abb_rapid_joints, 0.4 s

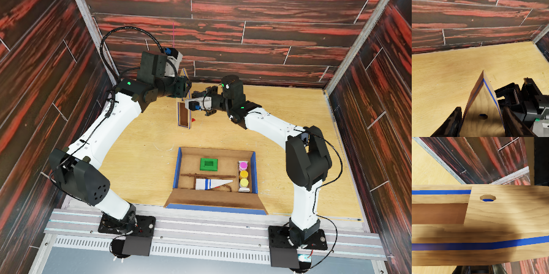R joints 35 114 89 6 -28 -70, 433 100 250, 41 86 -29, 55 2 84, 20. L joints -20 88 91 -37 7 -11, 418 130 331, 73 -40 -55, -33 -92 23, 46. Camera -159 16 883, 55 3 -84, 7 -100 1
T_ROB_R: MoveAbsJ [35.0,113.7,89.3,6.0,-27.6,-70.0], vmax, fine, tool0;
T_ROB_R: g_MoveTo 19.7;
T_ROB_L: MoveAbsJ [-20.2,87.6,90.9,-36.7,7.2,-11.3], vmax, fine, tool0;
T_ROB_L: g_MoveTo 46.0;

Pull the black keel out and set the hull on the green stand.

T_ROB_R: MoveAbsJ [35.2,114.4,88.6,2.3,-27.0,-71.1], vmax, fine, tool0;
T_ROB_R: g_MoveTo 6.2;
T_ROB_L: MoveAbsJ [-20.2,87.0,91.8,-34.9,7.6,-11.5], vmax, fine, tool0;
T_ROB_L: g_MoveTo 28.3;
